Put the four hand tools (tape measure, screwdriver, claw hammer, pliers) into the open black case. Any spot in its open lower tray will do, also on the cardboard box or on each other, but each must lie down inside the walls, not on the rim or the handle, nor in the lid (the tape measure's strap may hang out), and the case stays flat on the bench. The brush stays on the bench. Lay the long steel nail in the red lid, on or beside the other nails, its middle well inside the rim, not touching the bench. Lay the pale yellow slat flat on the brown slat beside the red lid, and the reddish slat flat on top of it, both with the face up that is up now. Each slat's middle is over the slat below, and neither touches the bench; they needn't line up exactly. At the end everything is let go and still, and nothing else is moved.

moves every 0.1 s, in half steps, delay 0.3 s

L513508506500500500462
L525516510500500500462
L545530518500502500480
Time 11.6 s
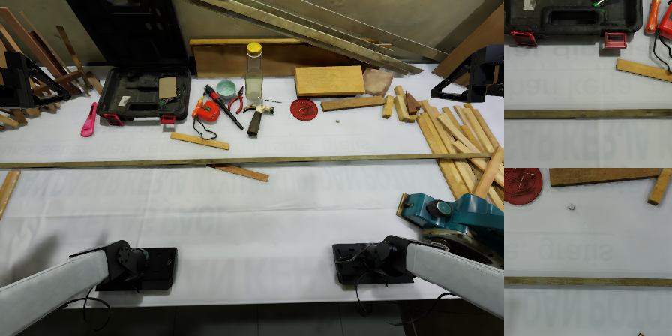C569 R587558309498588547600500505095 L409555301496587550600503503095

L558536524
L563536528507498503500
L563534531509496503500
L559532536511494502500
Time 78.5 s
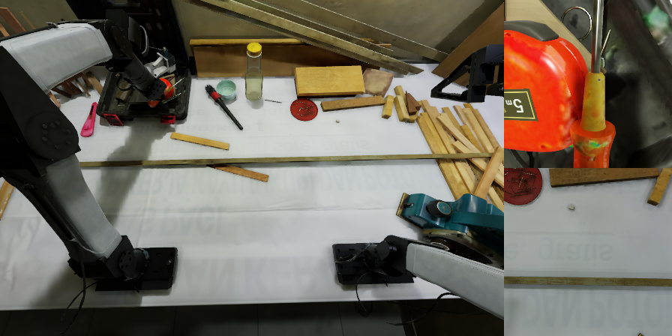C569 R587558309498588547600500505095 L415617360492594532579525444020

L438482566516560506490
L451508553508554505490
L462516541505546504490
L478512528504536500490
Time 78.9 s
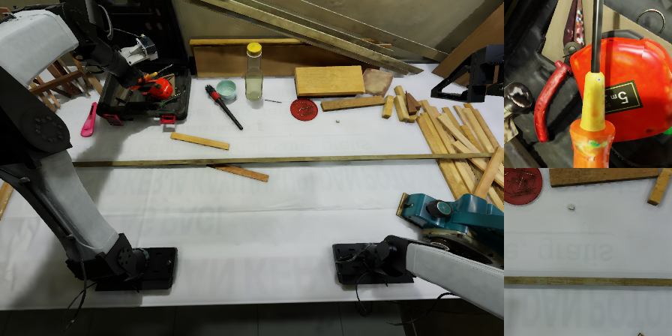C569 R587558309498588547600500505095 L401610371500590544561535429020

L498514516504524500490
L509512511505516497490
L515512509505512497490
L513506516508508497490
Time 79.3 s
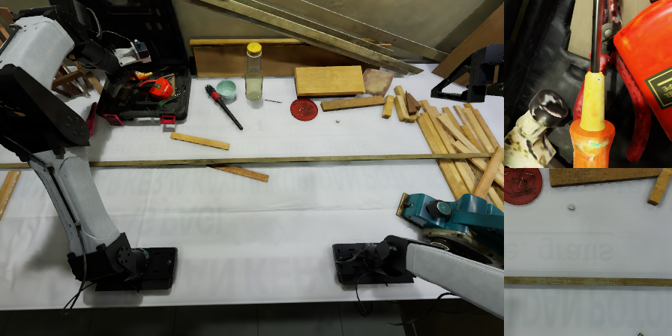C569 R587558309498588547600500505095 L392615377506589544546537419020

L510508520511506498490
L510510520509506499490
L510508520509504499490
L510506515507504500490
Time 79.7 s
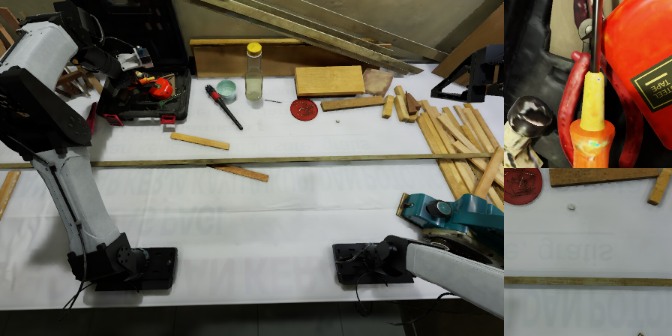C569 R587558309498588547600500505095 L393619376509590543543535417020

L507510515506504498490
L506510510
L507508507
L509506506
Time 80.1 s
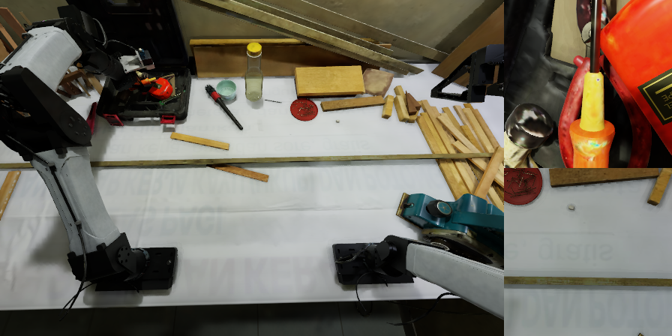C569 R587558309498588547600500505095 L393620378509589545542537417020

L509506506
L509506506
L508504505
L508504505
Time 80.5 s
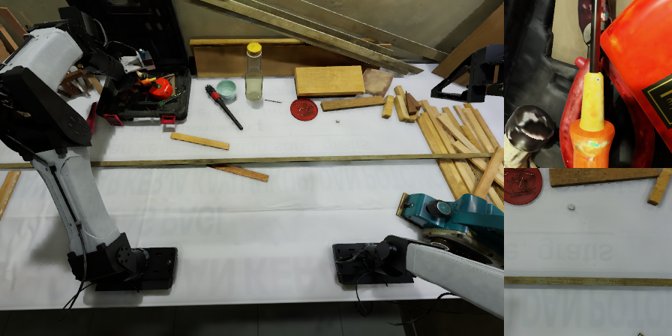C569 R587558309498588547600500505095 L393621378509589545542538417020

L505504504
L504502502
L504500502
hold
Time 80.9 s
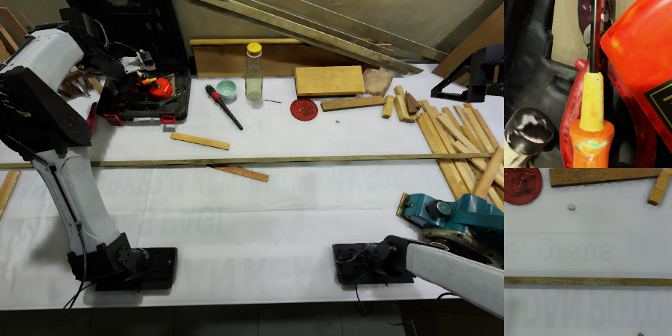C569 R587558309498588547600500505095 L393621378509589546542538417020

hold
hold
R492510510500498500460 L503498501500500500517
R482520521500494500460 L503498501500500500517
R469536537502488499460 L501490502500500500513
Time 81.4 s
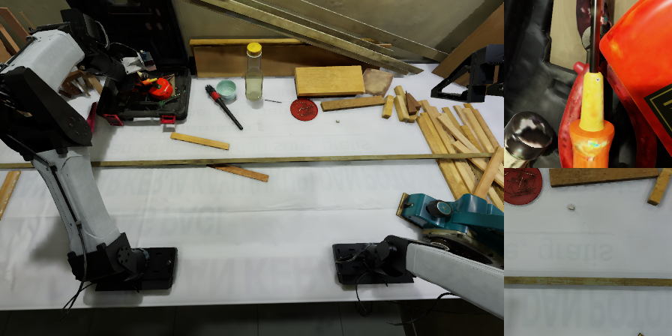C569 R587558309498588547600500505095 L393622379510588546541538417020

R457548551503484501466 L498480501
R455554563504480500475 L497466499
R454554570507476500491 L498452497
R454552572509472499500 L498446482
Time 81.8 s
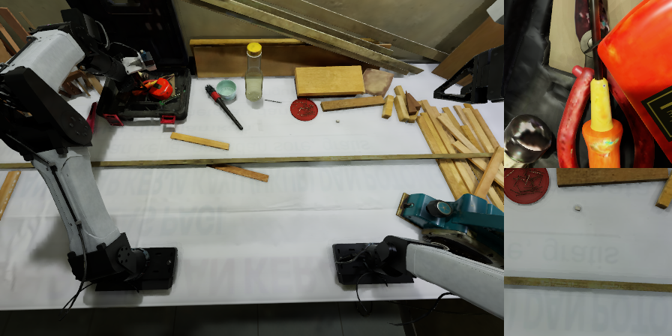C569 R584561311495588546600500510039 L393622379511588546541538417035

R449550573510466501500 L497446469
R447548572512460500500 L495448444
R444550572513454501500 L493430431
R443550570513450501500 L492408432508498505500
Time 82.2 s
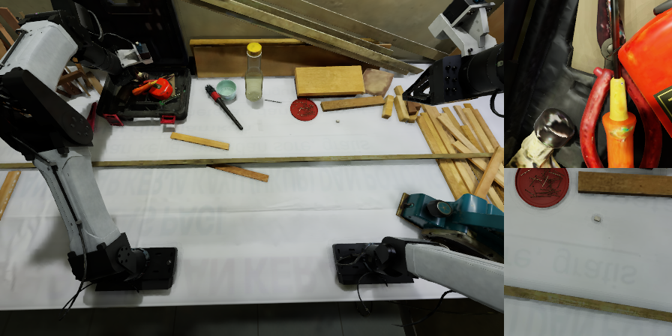C569 R577571319490589545598500521022 L394617379511588546541539417035

R440550569513448501500 L482396443518498505500
R437552569511446502500 L474408445519496507500
R435552566511444502500 L474424441516498506500
R436552563511444502500 L474436438512498507500
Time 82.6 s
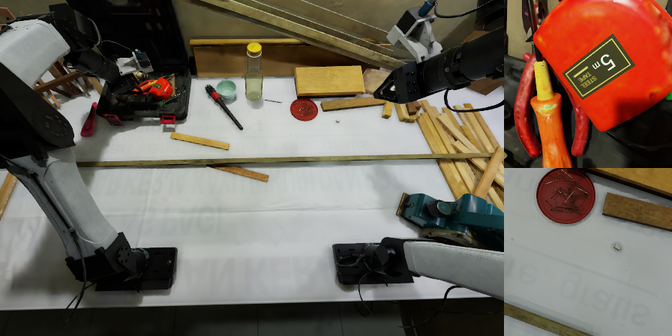C569 R570579329481587545591499541022 L396615367513591539541531414035

R437546564514444503500 L477436439510498505500
R436538567516444502500 L476434437510498505500
R435534568517444504500 L475434435510498505500
R433536567515444505500 L474434434510498505500
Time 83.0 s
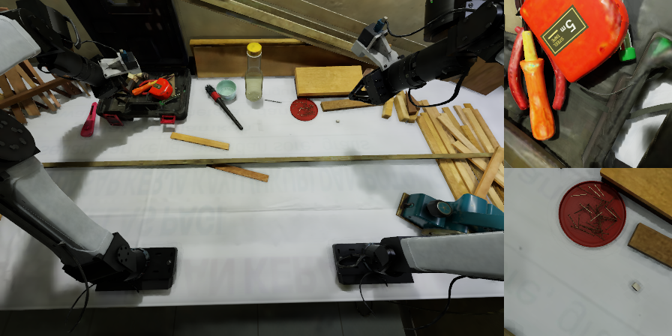C569 R562590338470587539579499562022 L394608356513590542541533415035

R433542562513446506500 L476436432510500505500
R434544559512448504500 L476440432508500505500
R434546557510450505500 L477442434508500505500
R435544554509452503500 L478448436505500504500
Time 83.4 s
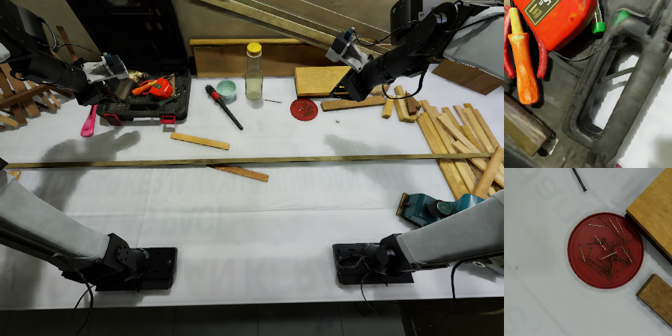C569 R554598348461585534561497579022 L392602346512589543542535416035

R438546552508456505500 L482454438
R454534528503468505500 L487464454
R460530516500476504500 L490466459
R464526511498478504500 L491468456
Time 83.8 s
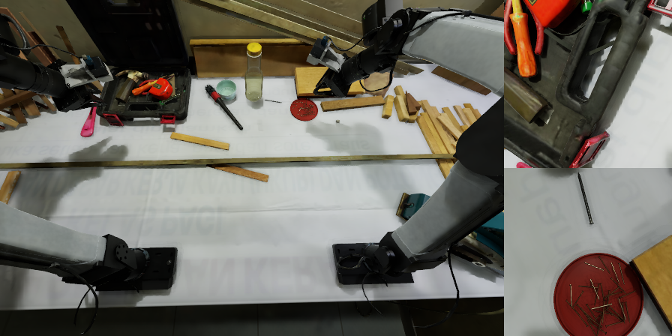C569 R546605358454584529542492591022 L388596337511588546541538417035

R463526519499482503500 L487464451
R463532517498484504500 L484460449
R467536504493486504500 L487460454
R472530504493488504500 L490466459
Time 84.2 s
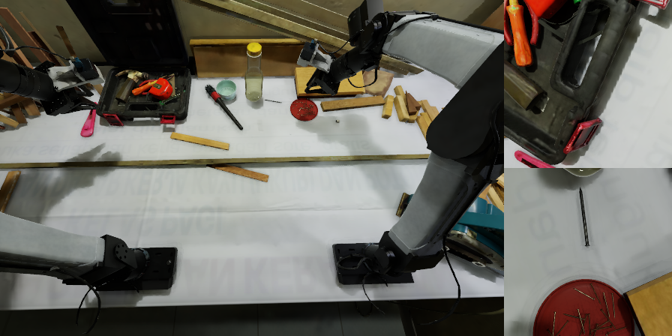C569 R541609364451583526532489594022 L387594333512588545541537417035

R476524503495490503500 L495472463
R477520501495490503500 L494474466
R476520499493490504500 L494474466
R477522501493492504500 L494472466
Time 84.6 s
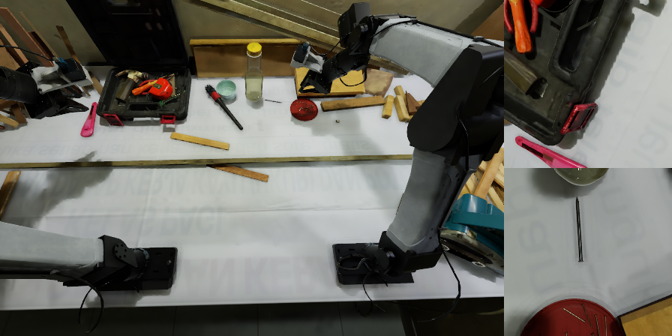C569 R538613367450583524527489596022 L384591328511588546541538417035

R477526498493492504500 L494472466
R481522493492492503500 L496474472
R485518491492494503500 L499478477
R486512490493494504500 L500480481
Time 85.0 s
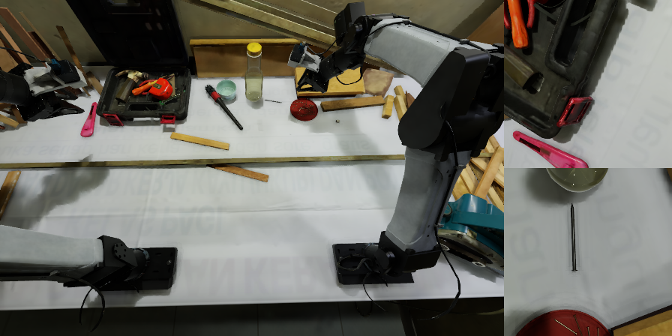C569 R536614370449583524525488596022 L383590326512588546540538417035

R488512489493494504500 L501482483
R488512489493494504500 L501480483
R488512489493496504500 L501480483
R489512490495496503500 L499482484
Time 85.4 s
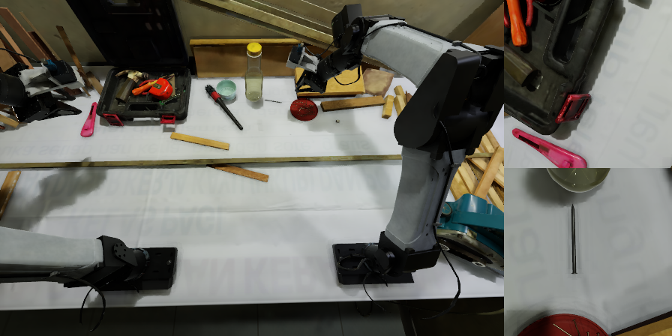C569 R535615370449583523524488596022 L383589325512588546540538417035

R493510493 L498490489
R495506496 L498500494
R499504498 L499506498
L500506500
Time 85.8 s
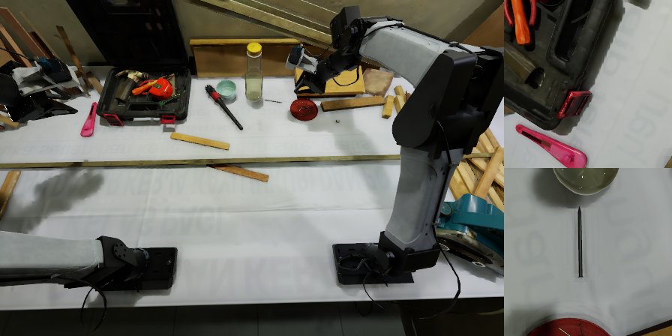C569 R534616369447582521523490597022 L383586323511588547540539417035

L498504501
L498504501
hold
hold
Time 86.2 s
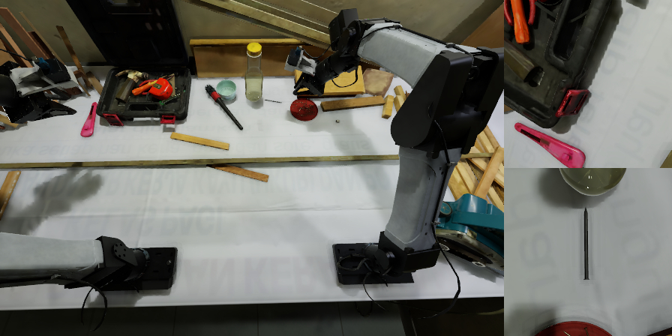C569 R534617368447582519522492597022 L383586322511588547541539417035

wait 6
R489510505
R478522507
R462540510
R450558515
R454560518
R463554519499504498500
R475542521
R484532522503506498500
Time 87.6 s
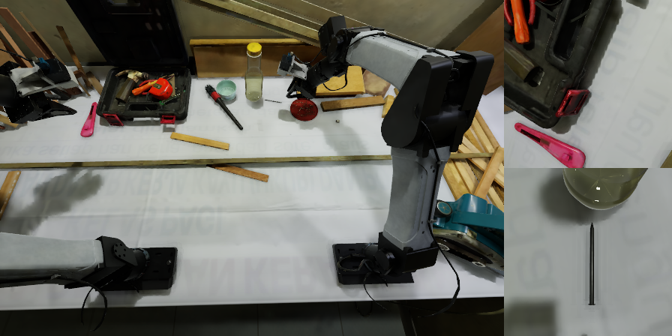C569 R527623369446582518520492598022 L383586322511588547541539417035

R486530519503506498500
R488528515
R489524512
R493518512
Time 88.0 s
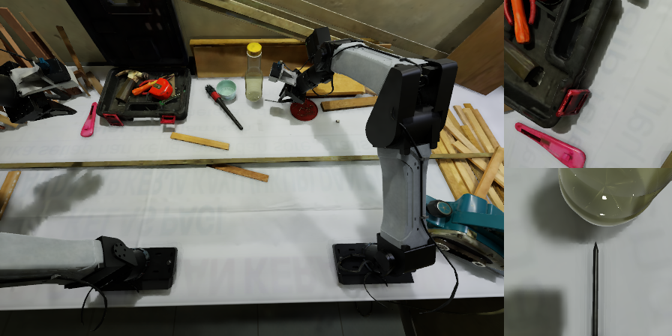C569 R522629371446582517519492598022 L383586322511588547541539417035

R495514510
R498514511
R498516508
R497518507
